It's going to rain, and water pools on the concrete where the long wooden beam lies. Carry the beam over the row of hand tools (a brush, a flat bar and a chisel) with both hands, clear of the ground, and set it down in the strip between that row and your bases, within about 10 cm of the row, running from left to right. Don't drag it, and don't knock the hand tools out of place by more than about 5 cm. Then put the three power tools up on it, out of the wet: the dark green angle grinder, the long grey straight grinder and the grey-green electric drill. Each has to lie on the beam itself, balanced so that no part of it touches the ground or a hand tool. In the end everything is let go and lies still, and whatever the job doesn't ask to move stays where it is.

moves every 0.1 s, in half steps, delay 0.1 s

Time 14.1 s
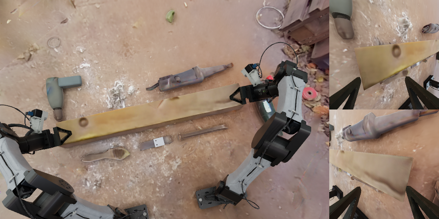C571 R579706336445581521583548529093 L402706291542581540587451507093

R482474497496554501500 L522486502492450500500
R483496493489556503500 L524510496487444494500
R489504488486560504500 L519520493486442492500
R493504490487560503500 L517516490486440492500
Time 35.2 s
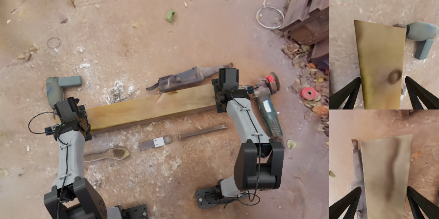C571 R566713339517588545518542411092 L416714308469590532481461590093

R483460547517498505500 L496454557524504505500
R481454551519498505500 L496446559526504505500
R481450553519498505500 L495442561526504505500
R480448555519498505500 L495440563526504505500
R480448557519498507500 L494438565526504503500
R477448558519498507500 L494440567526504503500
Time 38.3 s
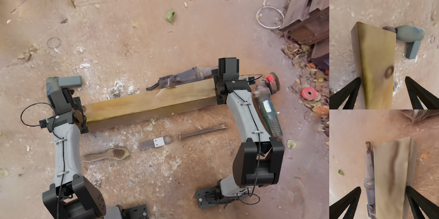C571 R564704346518586548518545413093 L414706314469589534479459589093

R482508543508502508500 L500494566521506500500
R481512538506502508500 L502500561519506499500
R483518531504502507500 L503508555515506498500
R485524525500500506500 L505514549513506497500
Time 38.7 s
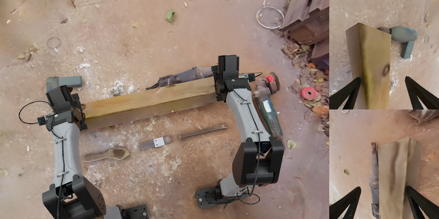C571 R564701349518583552518549415093 L413703317468587538480455587093

R484528520498500508500 L506518545511504497500
R485532517496500507500 L507522541509504496500
R485534515496500507500 L508522540507504496500
R485534515496500507500 L508524540507506496500
R486534513494500507500 L508524540507506496500
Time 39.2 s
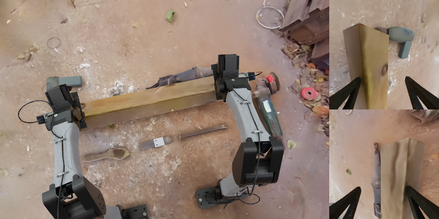C571 R563700350517582554518551416093 L413702318468586540480453586093

R487536511494500507500 L509526536507506498500
R487536511494502507500 L509526536507506498500
R493528494496500507500 L508524538507506496500
R501520473496500507500 L508526538505506495500
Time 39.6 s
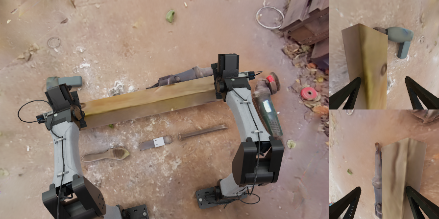C571 R563700351517582555517552417093 L413702319468585541481452585093

R509516444498500506500 L508526538504506495500
R518510420502500507500 L508524538505506495500
R524510422513502506500 L509526536505506497500
R527516435519502505500 L509526536505506497500
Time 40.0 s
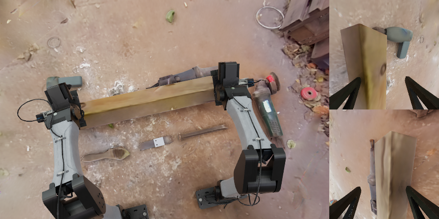C571 R563702344514581557517555418093 L412702319468585541481452585093

R522536444511502505500 L509526536505504497500
R515550452509500505500 L509526536505504495500
R512546466513500506500 L509526536505506497500
R513540468511500505500 L509526536505506497500
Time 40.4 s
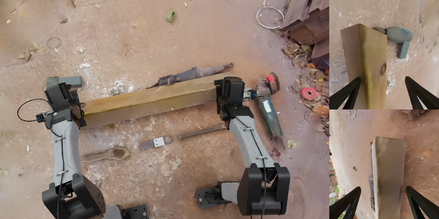C571 R565705337512573567514566426093 L412702319468585541480452585093

R512536472507500504500 L509526536505506497500
R511528476505502504500 L509526536505506497500
R509522484505502504500 L509526536505506497500
R508520492507502504500 L509526536505504495500
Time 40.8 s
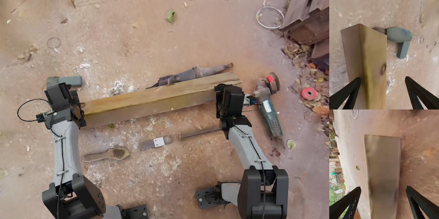C571 R565710335511568573513572431093 L412702319468585541480452585093

R507520498509502505500 L509526536505504495500
R507526496507502506500 L509526536505506497500
R509532490501504504500 L509526536505506497500
R510534486495504505500 L509526536505506497500
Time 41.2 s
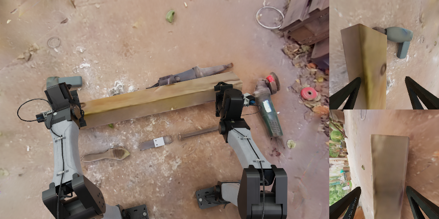C571 R565708337510560579513578439093 L412702319468586541480452586093

R511534484491504504500 L509526536505506497500
R511532484491504504500 L509526536505506497500
R511530484491504504500 L509526536505504497500
R511530484491502504500 L509526536505504495500
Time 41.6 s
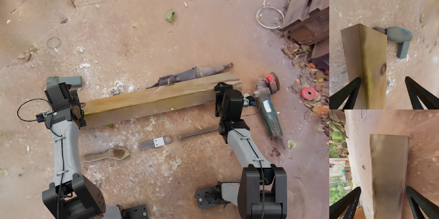C571 R565709337510560580512579439093 L412702319468586541480452586093

R508524488493502502500 L509526536505506497500
R504516493 L509526536507506498500
R501508496 L509526536507506498500
R502504499 L509526536505506497500
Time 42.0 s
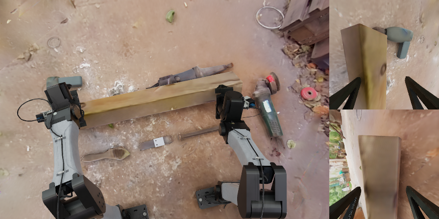C571 R566712336510562578511577437093 L412702319468586540480452586093

L509526536505506497500
L509526536507506498500
L509526536507504498500
L511526536505506495500
L509526536505506497500
R497500510502500501500 L509526536507506498500
R495500519506500502500 L509526536507506498500
R492506529508500502500 L509526536505506497500
